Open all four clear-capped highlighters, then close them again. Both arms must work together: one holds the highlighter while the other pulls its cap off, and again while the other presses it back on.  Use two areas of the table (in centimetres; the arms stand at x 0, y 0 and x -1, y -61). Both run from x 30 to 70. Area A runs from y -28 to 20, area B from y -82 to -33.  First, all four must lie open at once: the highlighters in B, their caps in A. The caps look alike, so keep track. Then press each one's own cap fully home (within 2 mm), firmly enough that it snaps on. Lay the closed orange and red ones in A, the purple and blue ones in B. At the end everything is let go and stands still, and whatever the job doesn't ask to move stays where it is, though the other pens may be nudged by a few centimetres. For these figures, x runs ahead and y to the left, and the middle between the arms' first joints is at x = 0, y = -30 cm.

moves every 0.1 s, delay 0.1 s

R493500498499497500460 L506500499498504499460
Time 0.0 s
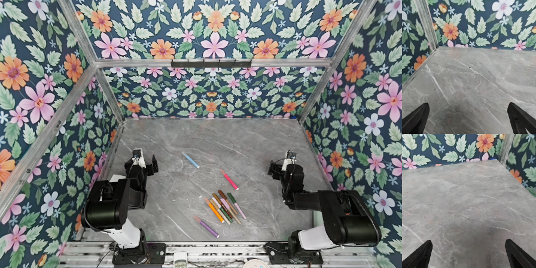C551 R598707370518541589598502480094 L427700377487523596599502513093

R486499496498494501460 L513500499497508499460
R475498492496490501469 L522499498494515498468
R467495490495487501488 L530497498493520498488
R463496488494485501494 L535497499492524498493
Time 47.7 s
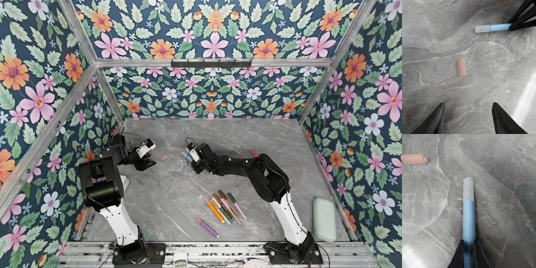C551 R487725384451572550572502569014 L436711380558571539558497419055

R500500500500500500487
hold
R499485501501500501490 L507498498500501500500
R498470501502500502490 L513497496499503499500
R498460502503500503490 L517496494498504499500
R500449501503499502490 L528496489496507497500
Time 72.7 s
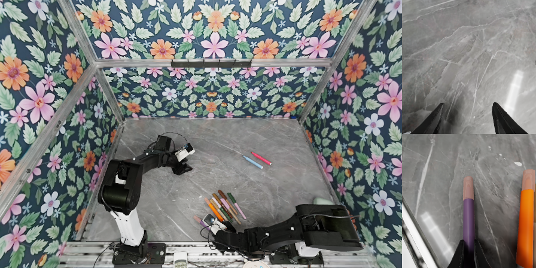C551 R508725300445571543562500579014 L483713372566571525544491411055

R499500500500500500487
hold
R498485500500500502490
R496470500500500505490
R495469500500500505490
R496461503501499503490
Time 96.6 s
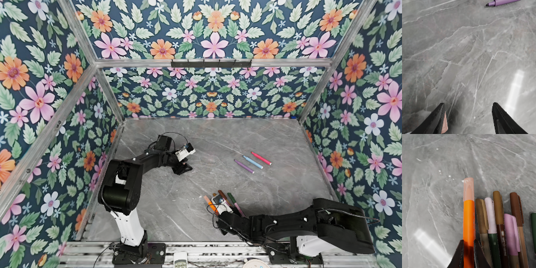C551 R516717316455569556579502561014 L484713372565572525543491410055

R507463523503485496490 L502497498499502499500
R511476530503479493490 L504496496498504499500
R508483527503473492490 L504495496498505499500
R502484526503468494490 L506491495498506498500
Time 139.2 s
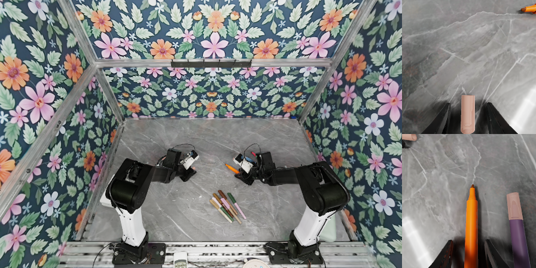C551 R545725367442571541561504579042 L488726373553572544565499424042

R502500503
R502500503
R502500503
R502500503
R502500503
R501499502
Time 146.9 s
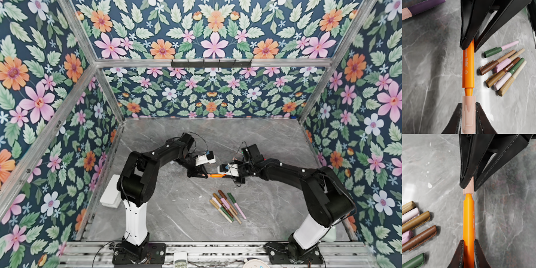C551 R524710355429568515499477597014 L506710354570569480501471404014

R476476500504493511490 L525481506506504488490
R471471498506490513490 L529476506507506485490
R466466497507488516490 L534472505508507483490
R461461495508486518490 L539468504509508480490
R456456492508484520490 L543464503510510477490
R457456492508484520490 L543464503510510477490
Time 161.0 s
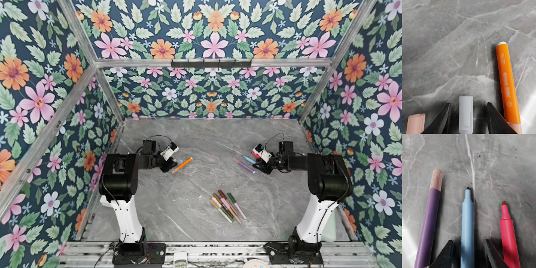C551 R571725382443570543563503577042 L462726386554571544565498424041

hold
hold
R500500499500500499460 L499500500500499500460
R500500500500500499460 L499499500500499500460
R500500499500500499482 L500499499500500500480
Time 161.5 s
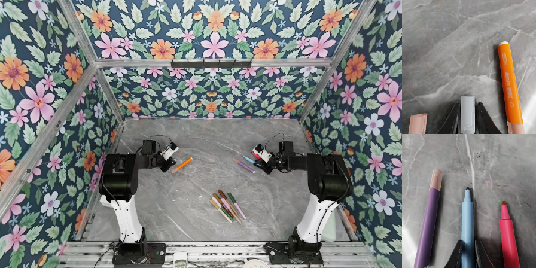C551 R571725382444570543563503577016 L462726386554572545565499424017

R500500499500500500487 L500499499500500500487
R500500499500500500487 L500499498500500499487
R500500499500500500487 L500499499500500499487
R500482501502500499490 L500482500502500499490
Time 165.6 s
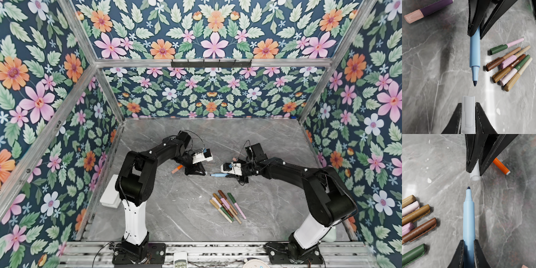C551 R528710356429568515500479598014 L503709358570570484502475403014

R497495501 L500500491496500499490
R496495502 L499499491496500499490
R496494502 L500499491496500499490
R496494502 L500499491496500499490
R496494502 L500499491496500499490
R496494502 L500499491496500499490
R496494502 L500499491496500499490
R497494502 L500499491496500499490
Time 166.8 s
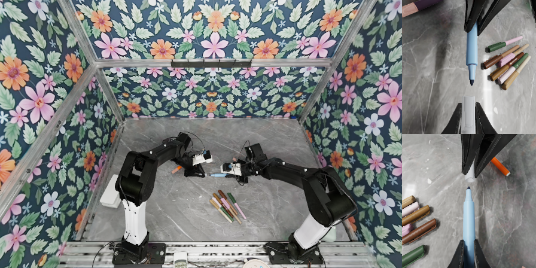C551 R528710356429568515500478598014 L502711356569570482502473404014

R499496502 L502494499
R499496501 L502494499
R499496501 L502494499
R499496501 L502494499
R499496501 L501494499
R499496501 L501494499
R499496501 L501495499
R498497501 L503494499
R496497502 L505495499
R494497502 L506495499
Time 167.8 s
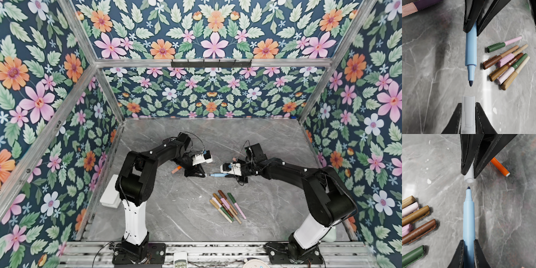C551 R527709356428568515500478597014 L502711356569570481502472404014

R494497502 L507495500
R493497502 L507494502
R492497502 L508495503
R491496503 L508495504
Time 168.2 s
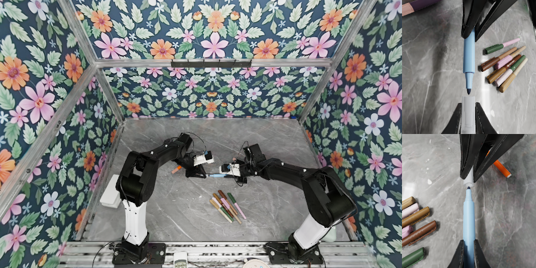C551 R526710356429569515499477597014 L504710355569570480502471404014

R492496504 L508495505502500498490
R492496504 L508495506
R492496504 L508496506
R488491504501500504490 L512492507504501496490
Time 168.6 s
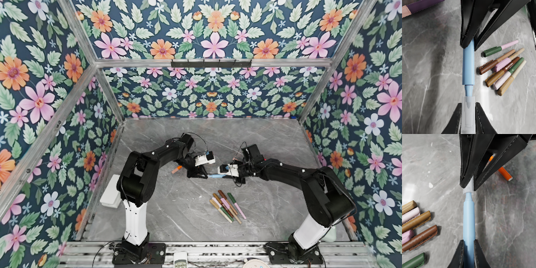C551 R524710355428568515498477597014 L505710354569569480502470405014

R483486504502497506490 L517488507505502493490
R478481502503495509490 L522484506506504490490
R476477501504493511490 L523481507507505488490
R471472499505491513490 L528477506508506486490
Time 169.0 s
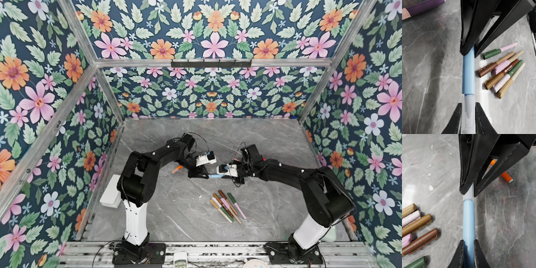C551 R523709355428568515498477597014 L507710354570569480502470405014

R465467498506489516490 L534473506509508483490
R461462496507487518490 L538469505510509480490
R456457494508484520490 L543464504511510477490
R456457493508484520490 L543464504511510478490
R458458494508485520490 L541465504510510478490
R458458494508485520490 L541465504510510478490
R458458494508485520490 L541465504510510478490
R465465497506488516490 L534471505509508482490
R473473500505491513490 L527477507508506486490
R480479502503494509490 L519483507506504490490
R487486504502497506490 L513488507505503493490
R487486504502497506490 L513488507505503493490
R493490505501499504490 L507492507504502496490
R497494505500501502490 L503495507503501498490
R500497506500502500490 L500497507503500500490
R502499506499503499490 L498498507
R504501507499503498490 L496500507502499502490
R507502507499504497490 L494501507502499503490
R509504507498505496490 L492503506501499504490
R511506507498505495490 L490504506501498505490
R512508506497506495490 L489505506501498506490
R513508506497506494490 L488506506501498506490
R513508506497506494490 L489505506501498506490
R513508506497506494490 L489505506501498506490
R512508506497506495490 L489505506501498506490
R512508506497506495490 L489505506501498506490
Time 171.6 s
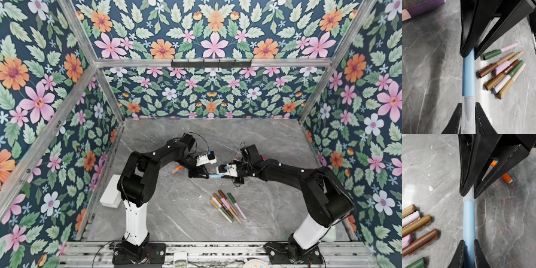C551 R523709355428568515498477597014 L507710354570569480502470405014

R512508506497506495490 L489505506501498506490
R512508505497506495490 L489506506501498506490
R512508505497506495490 L489506505501498505490
R512509505497505495490 L490506504500498504490
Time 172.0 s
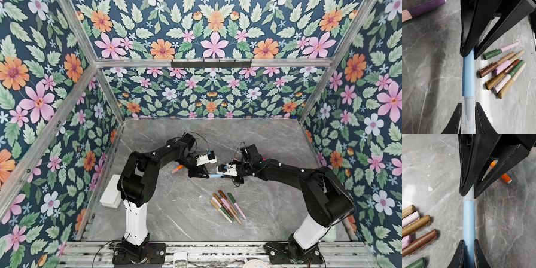C551 R523709355428568515499477597014 L507710354569569480502471404014

R512509504497505495490 L490506504500498504490
R512509504497505495490 L490506504500498504529
R513508504497505495490 L491506504500498504529
R512508504498505495490 L492505503500498503522
R504503502498502498490 L500500502
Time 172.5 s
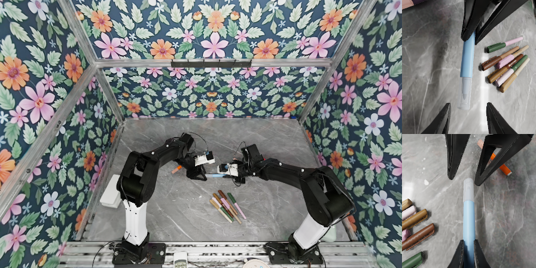C551 R526711356432571517502478597014 L503711355566573481506470405041

L505499501
L506498501501502497500
R505496500500499503490 L500492501502502495500
R512493500501497505490 L493485501502503493500
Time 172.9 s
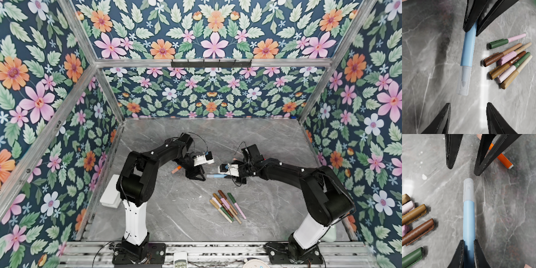C551 R527712356434573518503479598014 L502712355564574481507469405041

R522492504500500507490 L482481508505500491500
R528491504499501508490 L474476513506498489500
R518491498499500507490 L484476510507499489500
R517490499498502507490 L485477511507497489500
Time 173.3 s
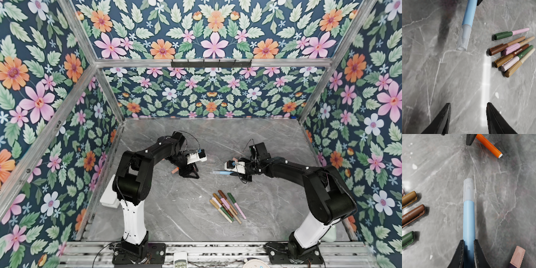C551 R536712361434572521509479597014 L493711359565574485511471405041

R518489502497505507490 L485481513508494490500
R513489501497504507490 L491484509506496490500
R518490505496507507490 L485485516507493491500
R519490507495509507490 L484485523509491491500
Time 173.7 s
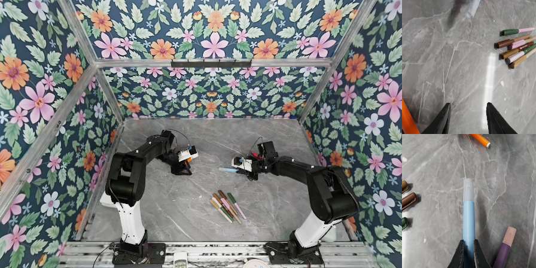C551 R543712364434571524516482597014 L485709362567574492518473405041

R513489504495507507490 L490485518509493491500
R516490508495509507490 L486485521509492492500
R518489512495511508490 L484484524510490492500
R512488510496508508490 L489485520509492492500
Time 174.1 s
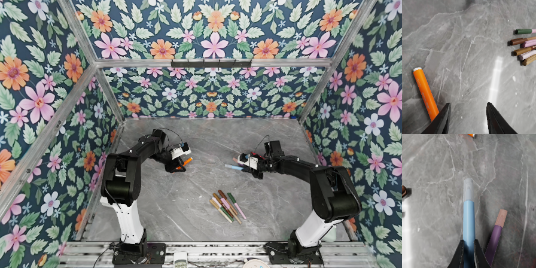C551 R550713366435571528527487595014 L477709367568574501527477407041

R516489514496510508490 L485485523510491493500
R517490515495511508490 L483484525510490493500
R511492511495509508490 L489485521510492494500
R515494513495511508490 L484485524510491494500
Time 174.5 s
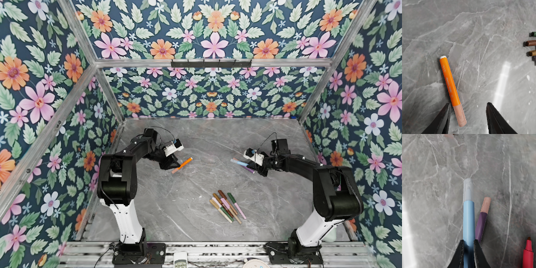C551 R558711371437570534539490591014 L469709373567573512538480410041

R518495515494512509490 L481485526511490495500
R513494513496509508490 L486485523510492495500
R517495516496511508490 L481486526511490496500
R517497517496512509490 L480487528511489497500
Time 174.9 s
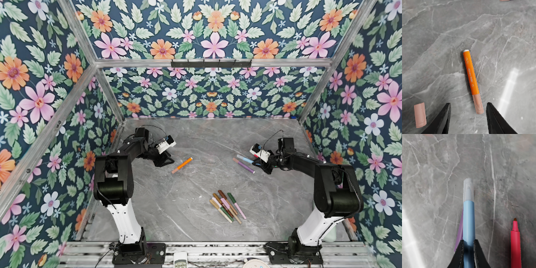C551 R565712375440570539552497586014 L461709379566572523548484414041

R511497514497509508490 L485488524510492497500
R512504515498509507490 L481491526510491499500
R508507515500507506490 L481493527510491499500
R507507515501506505490 L483494526510492499500
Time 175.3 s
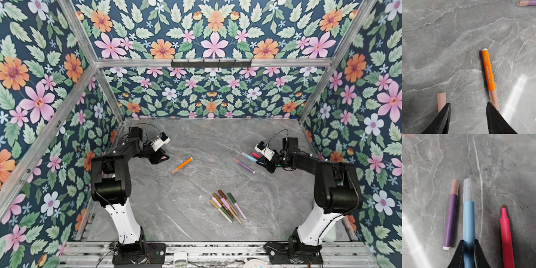C551 R571715378442570542561503579014 L454708384562571533557487419041

R503510512501504503490 L487502524509493500500
R499510509502502502490 L493508521508495501500
R496512507 L497513518506496501500
R496513505502500500490 L498515515505497500500
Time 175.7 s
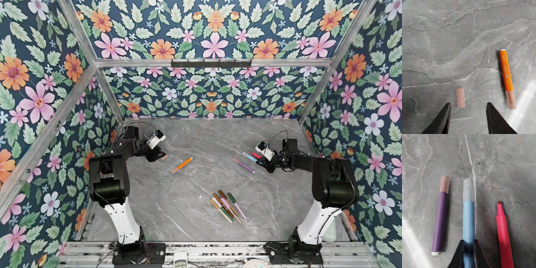C551 R572719380443570543564505576014 L448709389557571541564493423041

R496511502 L500510514506498500500
R495509500 L503508512506500499500
R495509498 L505506510506501499500
R495509498 L507507509505501499500
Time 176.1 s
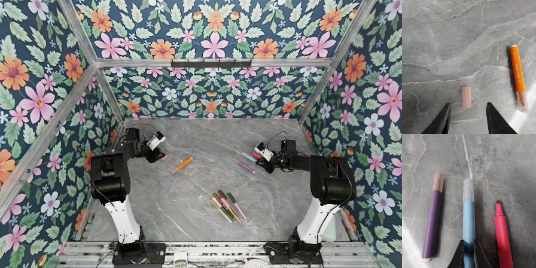C551 R572722381444570544565503576014 L447713391554573542566495425041

R495510498 L508509507505501499500
R494510498500500500490 L509509507505502499500
R494508498 L509506507505502498500
R495505498 L508503508505502498500
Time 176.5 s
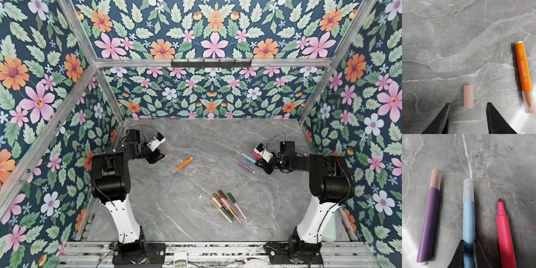C551 R572724381445571544565503576014 L446715391553573543567495426041

R496503498 L509500508505502498500
R496503498 L509499507505502498500
R496503497 L509499507505502498500
R496503497 L509499507505503497500
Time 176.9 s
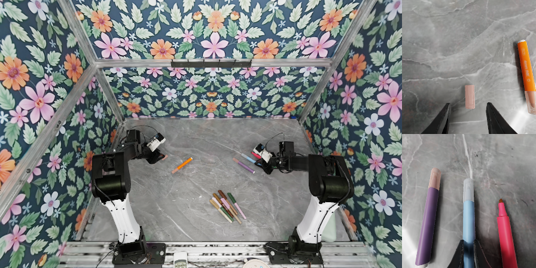C551 R572725382446571545565502576014 L446716391552574543567496426041

R496503497 L510499507505503497500
R496503497 L510499507505503497500
R496503497 L510499507505503497500
R496503497 L510498507505503497500
R496503497 L510498507505503497500
R496503497 L509498506504502497500
R496501498 L509497505504502497500
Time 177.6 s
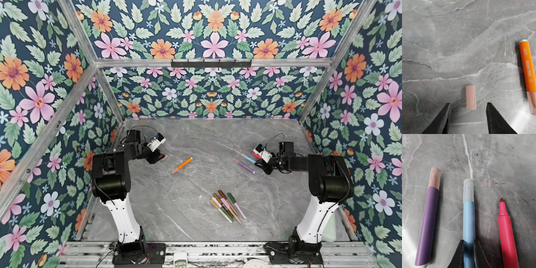C551 R572725382446571545565502576014 L446717392552573544567496426041

R497501498 L509497505504502497500
R497501498 L510497505504503497500
R498501498 L510497504504503497500
R498501497 L510497504504503497500
R498501498 L509497504504503497500
R498501497 L509497504504503497500
R498501497 L509497504504503497500
R498501497 L509497504504502497500
R498501497 L509497504504502497500
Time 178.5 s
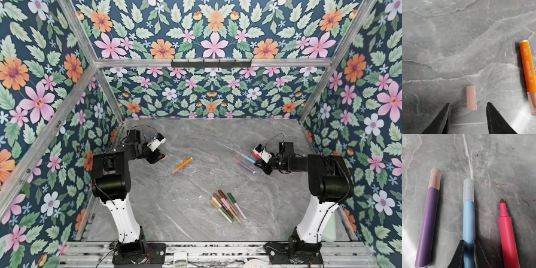C551 R572725382446571545565502576014 L446717392552573544567497426041

R498501497 L509497504503502497500
R498501497 L508497503503502497500
R498501498 L508497503503502497500
R498501498 L508497503503502497500
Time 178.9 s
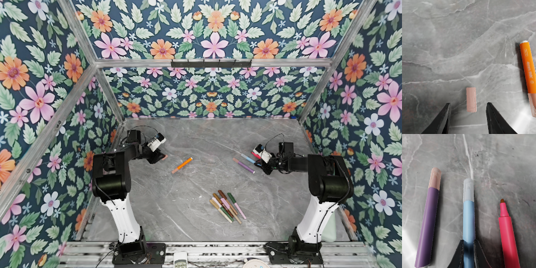C551 R572725382445570545565502576014 L446717392552573544567498426041

R498500498 L508497503502502497500
R498500498 L508497502502502497500
R498501498 L507497502502502497500
R498501498499499501529 L507497502502502497500
R498500498500499501529 L507497502502502497500
R498500498500499501523 L507497502502502497500
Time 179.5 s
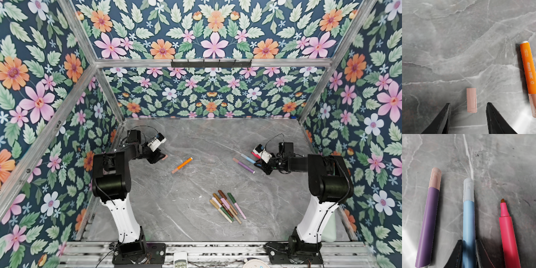C551 R571725381445570545565502576030 L446717392552573545567498426041

L507497502502502497500
L507498502502502497500
L505498502
R500485501502499500500 L503501501501500499500
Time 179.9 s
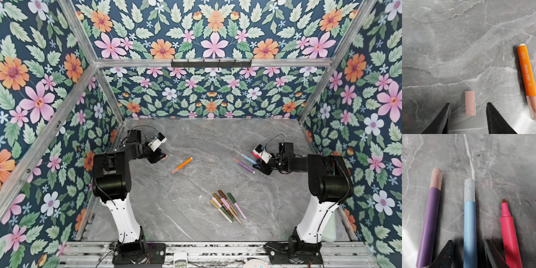C551 R571725381445570545565502576042 L448716393554571545566497425041

R500470503504499500500 L502503501501498500500
R500467503504500500500 L501503501
R501456505504500500500 L501505501500497500500
R502449506504500500500 L500506502501496501500
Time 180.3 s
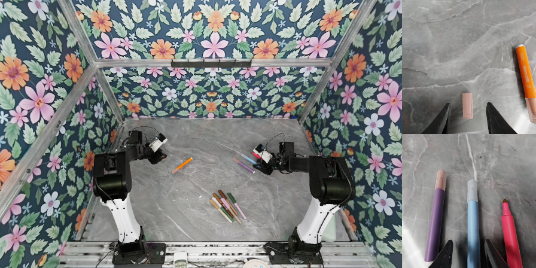C551 R571722380445570544565503576042 L449717392555571545566497425041

R510450510503499501500 L499509502501496502500
R519453514502499501500 L499511501500496502500
R529468517501499502500 L497510504501496503500
R537483516500499502500 L496511504501497503500
